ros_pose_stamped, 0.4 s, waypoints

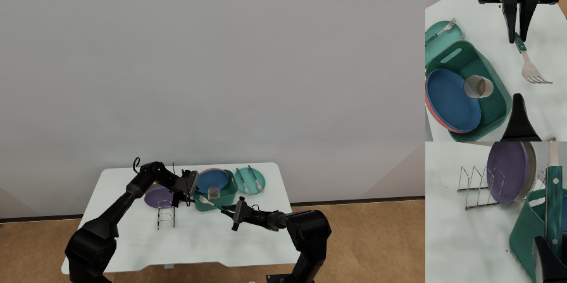R 298 -86 207, 43 82 -38, 90 -34 28, 12. L 305 45 344, 1 -60 -80, -90 34 -26, 44. Camera -90 2 1056, 70 -5 -72, -5 -100 2
right_pose: {position: {x: 0.2984, y: -0.0857, z: 0.2069}, orientation: {x: -0.638, y: -0.533, z: -0.514, w: 0.211}}
right_gripper: {position: 0.0121}
left_pose: {position: {x: 0.3046, y: 0.0452, z: 0.3443}, orientation: {x: 0.510, y: -0.800, z: 0.269, w: 0.165}}
left_gripper: {position: 0.0445}

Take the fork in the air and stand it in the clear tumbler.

right_pose: {position: {x: 0.2976, y: -0.0857, z: 0.2063}, orientation: {x: -0.639, y: -0.532, z: -0.514, w: 0.212}}
right_gripper: {position: 0.0000}
left_pose: {position: {x: 0.3050, y: 0.0015, z: 0.2887}, orientation: {x: 0.524, y: -0.786, z: 0.268, w: 0.190}}
left_gripper: {position: 0.0456}
